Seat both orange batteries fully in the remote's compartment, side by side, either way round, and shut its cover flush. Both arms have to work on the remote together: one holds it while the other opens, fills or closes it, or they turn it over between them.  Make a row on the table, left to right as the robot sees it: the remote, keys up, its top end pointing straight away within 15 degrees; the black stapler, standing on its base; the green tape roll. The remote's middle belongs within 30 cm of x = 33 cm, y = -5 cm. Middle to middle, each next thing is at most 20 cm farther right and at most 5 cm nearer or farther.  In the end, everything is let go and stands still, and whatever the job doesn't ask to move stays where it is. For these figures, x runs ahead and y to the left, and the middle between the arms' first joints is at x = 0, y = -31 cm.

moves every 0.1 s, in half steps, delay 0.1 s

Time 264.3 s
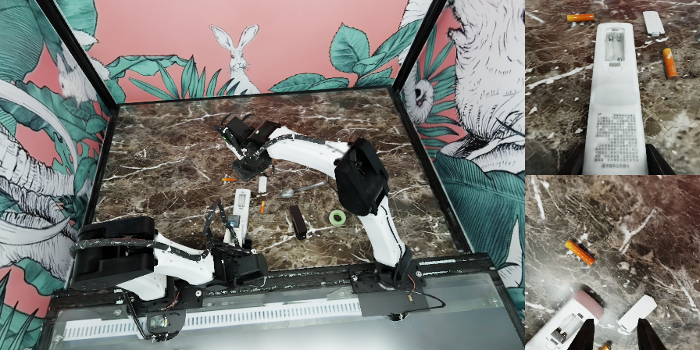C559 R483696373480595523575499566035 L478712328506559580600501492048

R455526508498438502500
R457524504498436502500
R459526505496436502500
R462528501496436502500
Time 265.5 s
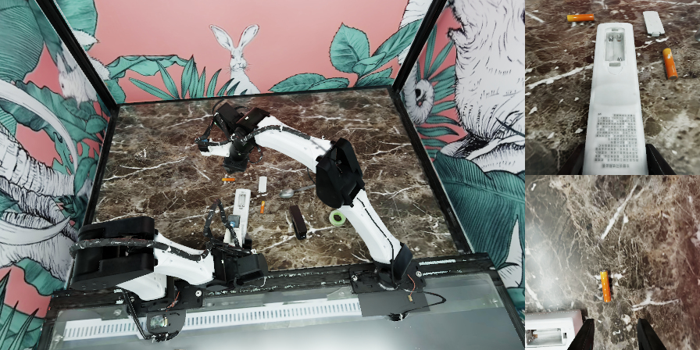C559 R470695378466594509512495599035 L478712328506559580600501492048

R491532487488478499500
R493534487488486499500
R497534486488492499500
R497534490488494499500
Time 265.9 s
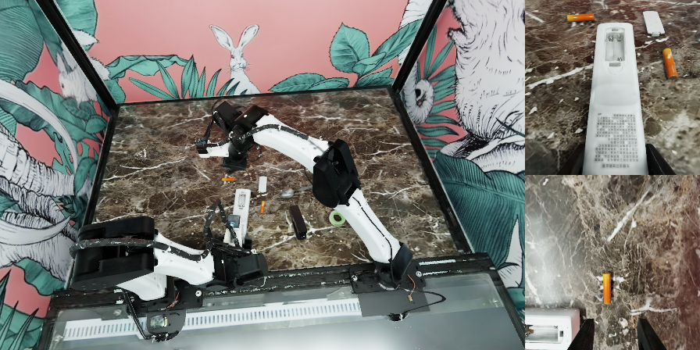C559 R469695378466594506503495600035 L478712328506559580600501492048

R497534490488496499500
R497534490488496499500
R497530492490498499500
R497520494494498499500
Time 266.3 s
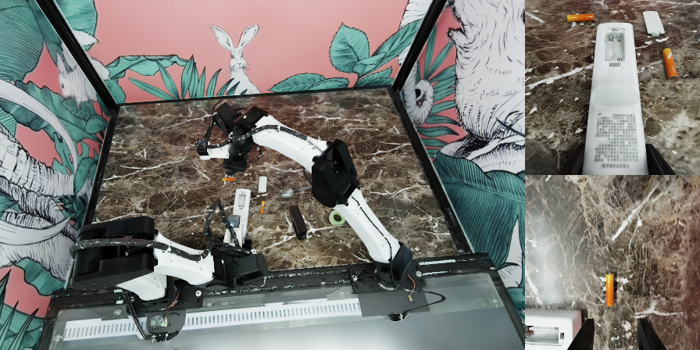C559 R469698377467594503501498600035 L478712328506559580600501492048

R496506498
R496496500
R498494502
R498496502
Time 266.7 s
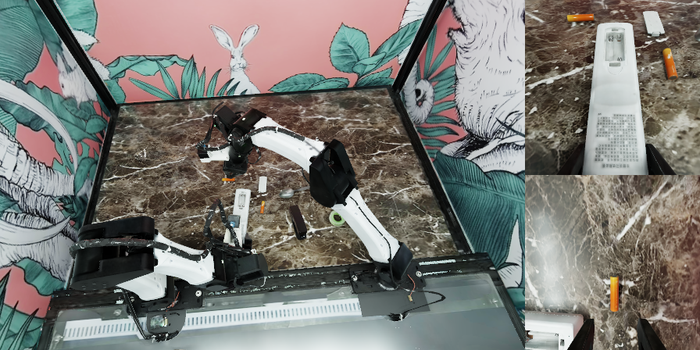C559 R469700376467594500501500600035 L478712328506559580600501492048

hold
hold
hold
R502512500500500500494
R502524500500500500494
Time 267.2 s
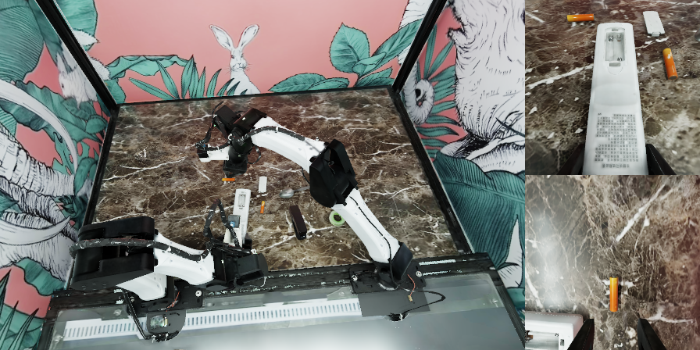C559 R469700377466594500501500600034 L478712328506559580600501492048

R504540498
R506544499
R502534500
R498518504
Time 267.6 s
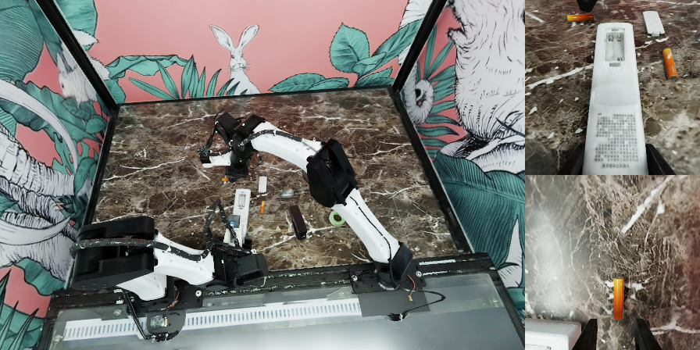C559 R470707375469595498501502600030 L478712328506559580600501492048

R496506506506500504500
R496502506504500504500
R496500506504500504500
R500506504
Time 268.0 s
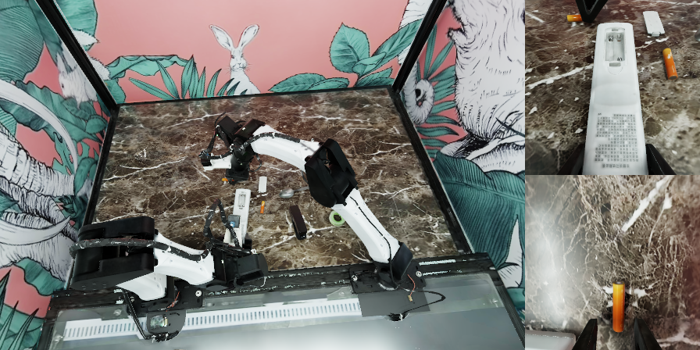C559 R470710376468595499500501600030 L478712328506559580600501492048

R502512500
R504514498
R502510500
hold
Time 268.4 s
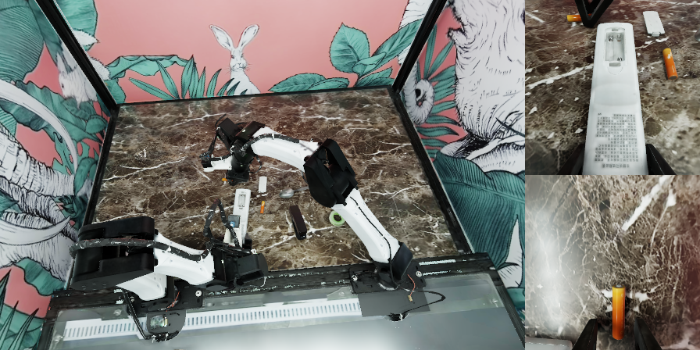C559 R470712376468595499500501600030 L478712328506559580600501492048

hold
hold
hold
hold
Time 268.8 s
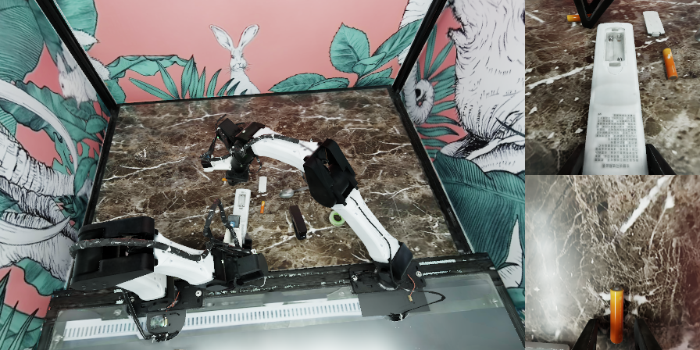C559 R469712376467594500500500600030 L478712328506559580600501492048

hold
hold
R502498498
hold
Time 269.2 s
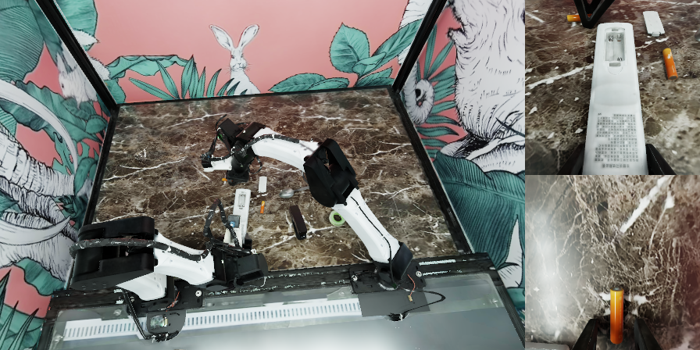C559 R469712376467594500500500600030 L478712328506559580600501492048

R504498500
R502498498
hold
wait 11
R502498500500500500470
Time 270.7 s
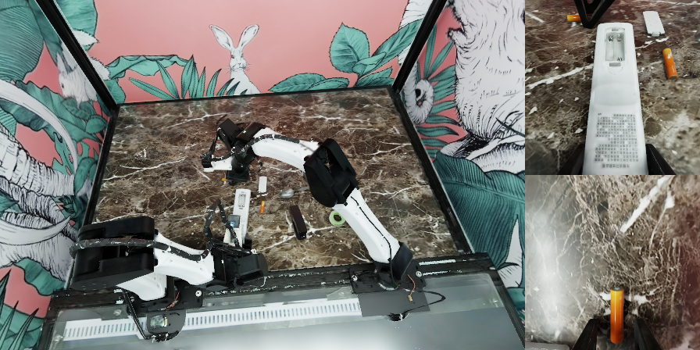C559 R469712376466594500500500600030 L478712328506559580600501492048

R502498500500500500470
R500500500500500500490
R498498502500500500492
R498498502500500500492
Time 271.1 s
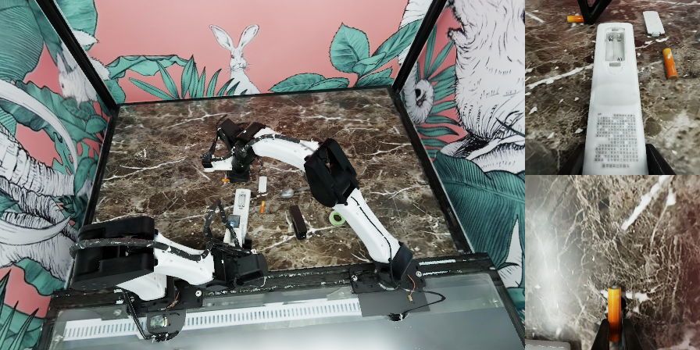C559 R470712376467594500500500600009 L478712328506559580600501492048

R498498502500500500492
R498492502500506500492
R498484502500512500492
R498466502498524498492
R499446506496536498492
R497430508498546498492
R489420507498552500492
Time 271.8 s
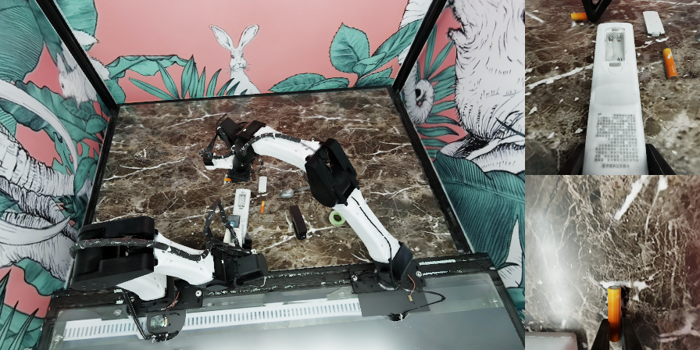C559 R472710376471596500511503599009 L478712328506559580600501492048

R490430495498556500492
R493442487498558500492
R500462478498558498492
R502476476498560498492
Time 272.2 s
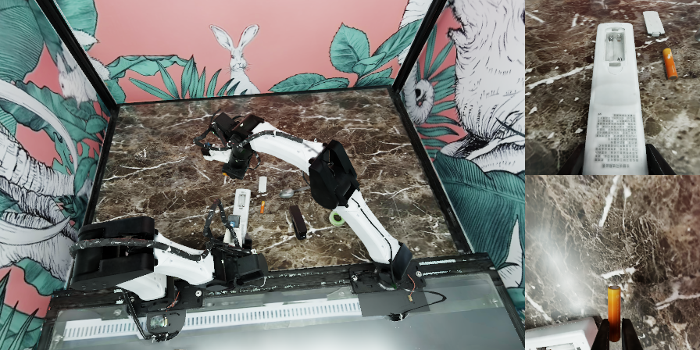C559 R471702374474597505536505593009 L478712328506559580600501492048

R504486474496560498492
R502490476496562498492
R500490478498562498492
R502488476500562500492
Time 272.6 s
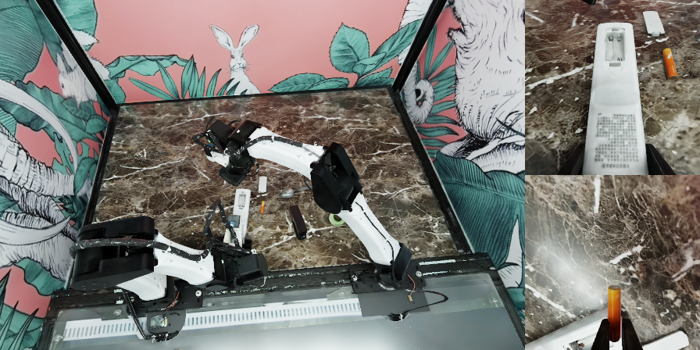C559 R473702368481598507559506580009 L478712328506559580600501492048

R502488474500560500492
R502486474500562500492
R500486478500562500492
R504488476500562498492
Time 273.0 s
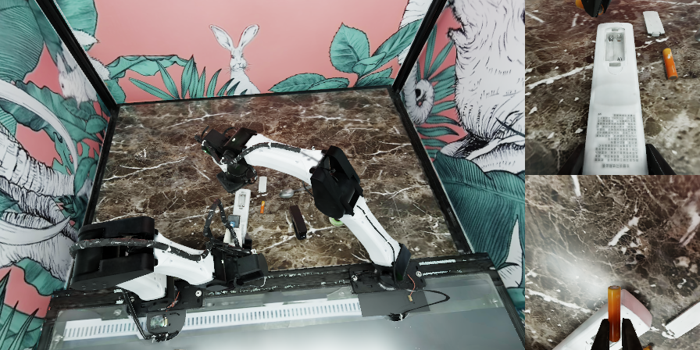C559 R474702363487599509579505561009 L478712328506559580600501492048

R506490474498562498492
R506490472498562498492
R506490472500560498492
R506490472500560498492
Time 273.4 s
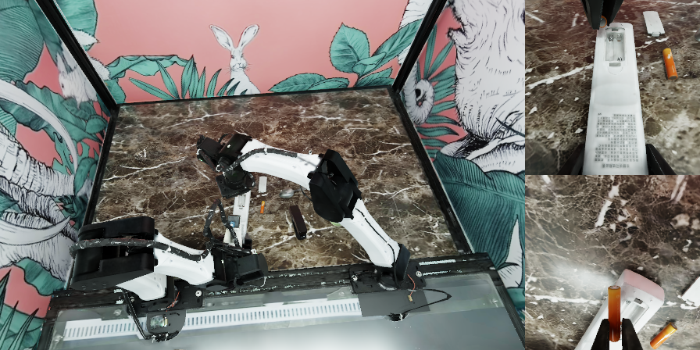C559 R475702357494599509593503537009 L478712328506559580600501492048

R508490475500558498492
R508492479500554498492
R505492484502546498492
R503494488504538498492
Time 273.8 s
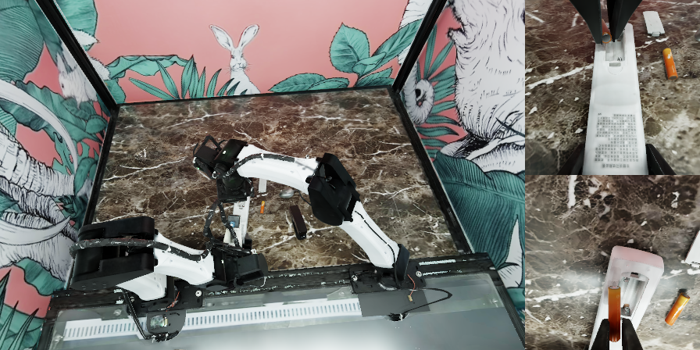C559 R476703352499600507599500512009 L478712328506559580600501492048

R501498492504530498492
R501502494504526498492
R498506498504520500492
R498510502506514501492
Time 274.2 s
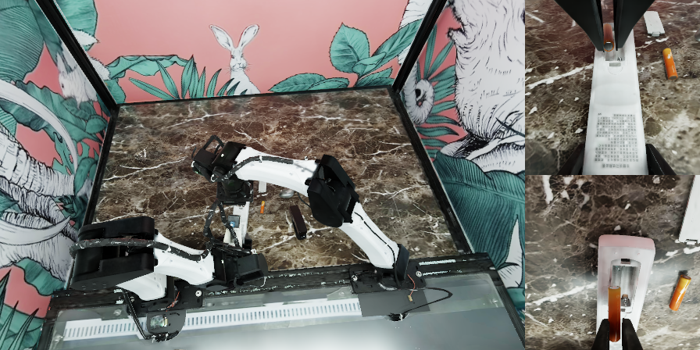C559 R477703350501600507600499498009 L478712328506559580600501492048

R498508504506508501492
R494504505506504501492
R491498507508504503492
R489498507508502503492
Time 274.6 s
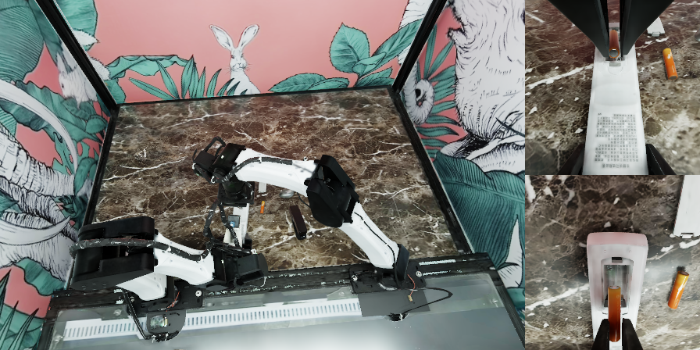C559 R478704349503600506600498494009 L478712328506559580600501492048

R489498507508502505492
R492498505506502502492
R496498506
R498498506
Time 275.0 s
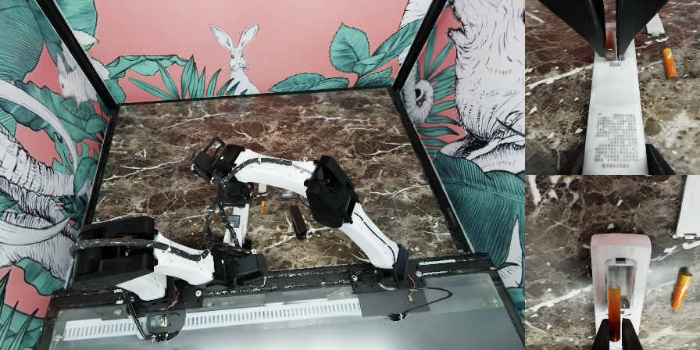C559 R477704350502600508600498493009 L478712328506559580600501492048

hold
hold
R498502502
R498506502502502500492
R498512504
